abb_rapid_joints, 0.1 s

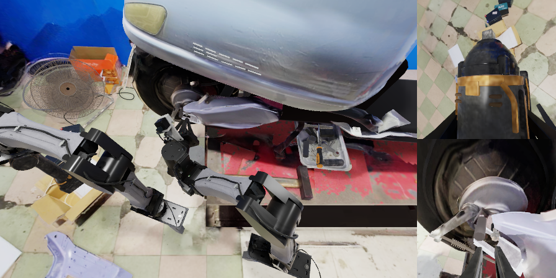R joints 75 111 68 41 58 -29, 269 214 239, 96 28 -4, 26 -81 52, 17. L joints 93 92 96 -61 1 40, -20 631 261, -2 53 -85, 79 -51 -34, 65. Camera -83 -2 812, 48 17 -86, 34 -94 0
T_ROB_R: MoveAbsJ [74.6,111.3,68.4,40.9,57.9,-29.2], vmax, fine, tool0;
T_ROB_R: g_MoveTo 16.5;
T_ROB_L: MoveAbsJ [92.9,92.3,96.3,-61.4,1.3,39.8], vmax, fine, tool0;
T_ROB_L: g_MoveTo 64.9;

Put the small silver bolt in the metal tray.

T_ROB_R: MoveAbsJ [74.3,111.5,69.1,42.4,59.0,-30.7], vmax, fine, tool0;
T_ROB_R: g_MoveTo 15.7;
T_ROB_L: MoveAbsJ [92.7,92.2,96.2,-59.4,1.0,39.8], vmax, fine, tool0;
T_ROB_L: g_MoveTo 24.1;
